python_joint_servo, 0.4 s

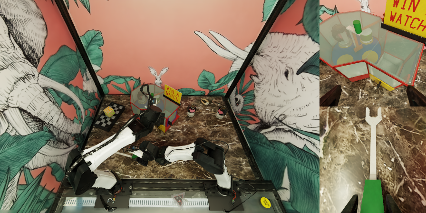R joints 70 119 70 6 -5 -4, 166 198 36, 17 72 -68, 97 -24 -1, 39. L joints -43 79 68 -26 -30 -20, 345 90 256, 84 -13 -53, -16 -99 0, 91. Camera -122 58 874, 65 0 -76, 1 -100 1
right.servo_j([1.215, 2.084, 1.218, 0.104, -0.094, -0.075])
right.gripper.move(0.039)
left.servo_j([-0.759, 1.378, 1.185, -0.455, -0.515, -0.349])
left.gripper.move(0.091)

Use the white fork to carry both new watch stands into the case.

right.servo_j([1.217, 2.079, 1.218, 0.114, -0.086, -0.067])
right.gripper.move(0.000)
left.gripper.move(0.092)
